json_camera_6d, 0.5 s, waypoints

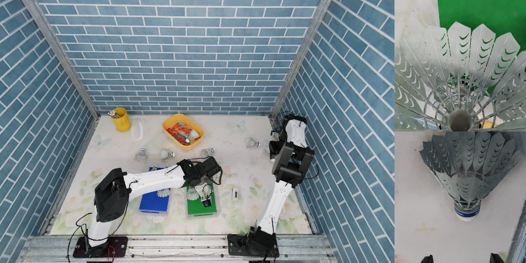R 407 132 955, -3 72 70, 100 2 1, 48. L 29 213 853, 20 22 95, -95 30 13, 18. Camera 881, 1 -64 -77
{"right": {"position": [0.407, 0.132, 0.955], "rotation": [0.006, -0.696, 0.718, 1.000, 0.022, 0.013], "gripper": 0.048}, "left": {"position": [0.029, 0.213, 0.853], "rotation": [0.254, 0.928, -0.272, -0.946, 0.297, 0.129], "gripper": 0.018}}

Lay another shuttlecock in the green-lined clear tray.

{"right": {"position": [0.411, 0.151, 1.000], "rotation": [0.004, -0.714, 0.701, 1.000, 0.012, 0.006], "gripper": 0.036}, "left": {"position": [0.039, 0.228, 0.888], "rotation": [0.255, 0.926, -0.278, -0.941, 0.304, 0.151], "gripper": 0.017}}
